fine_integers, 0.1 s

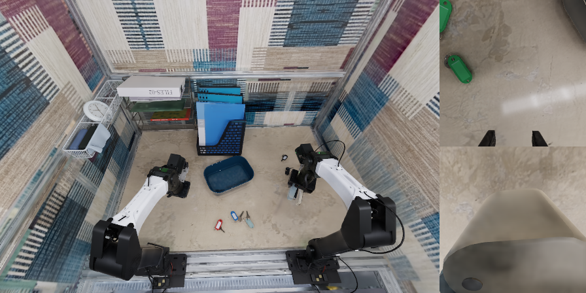R 272 -288 107, 4 1 -100, -44 -90 -3, 53. L 269 235 110, 23 -6 -97, -25 -97 0, 34. Camera -96 68 892, 62 -1 -78, -3 -100 -1
27161,-28760,10727,-30413,7142,-637,5288,26871,23502,11015,30602,-3921,3737,3450

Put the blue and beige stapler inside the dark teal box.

26045,-28820,11423,-30556,7174,141,1153,26877,23501,11021,30601,-3928,3739,3502
